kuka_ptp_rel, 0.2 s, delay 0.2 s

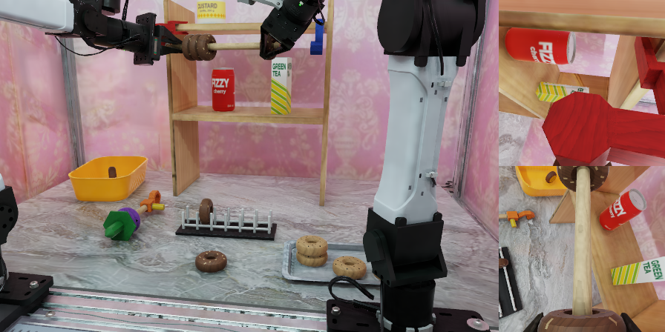R joints 27 87 106 -58 -13 -49, 346 -92 379, 58 54 -61, 81 -30 50, 55. L joints -14 82 75 -3 25 -89, 426 123 378, 76 -63 -16, 16 -6 99, 13. Camera -508 -185 358, 96 15 -25, 16 -99 0

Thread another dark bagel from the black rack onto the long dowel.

R: PTP_REL {A1 0.80, A2 0.82, A3 0.62, A4 0.27, A5 0.62, A6 0.49}
R: GRIP(43.1)
L: PTP_REL {A1 0.00, A2 0.00, A3 0.00, A4 0.01, A5 0.02, A6 0.20}
L: GRIP(0.0)
